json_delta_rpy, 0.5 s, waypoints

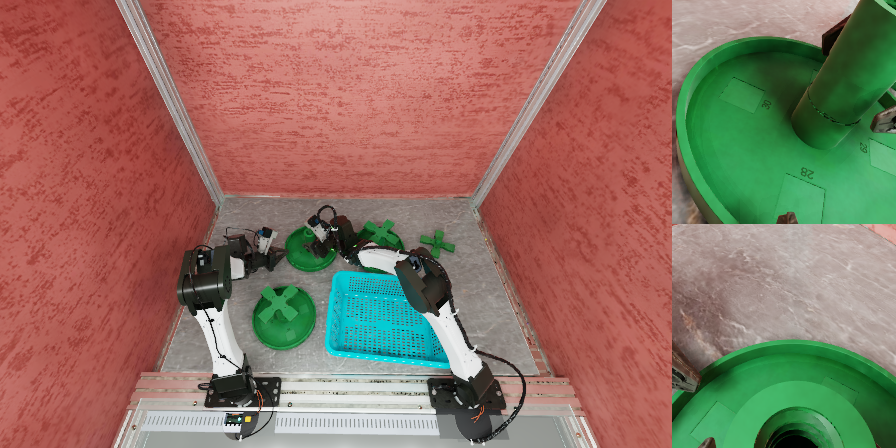R 475 150 69, 44 78 -44, 87 -50 -1, 67. L 443 243 34, 53 -77 -35, -69 -64 34, 1. Camera -110 55 878, 63 0 -77, 0 -100 0

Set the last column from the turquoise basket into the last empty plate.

{"right": {"position": {"x": -19.8, "y": -50.1, "z": 60.0}, "rotation": {"roll": -0.7, "pitch": 4.1, "yaw": -7.5}, "grip": 0.70}, "left": {"position": {"x": 0.0, "y": 5.0, "z": 25.0}, "rotation": {"roll": 0.2, "pitch": -0.8, "yaw": 0.3}, "grip": 0.02}}
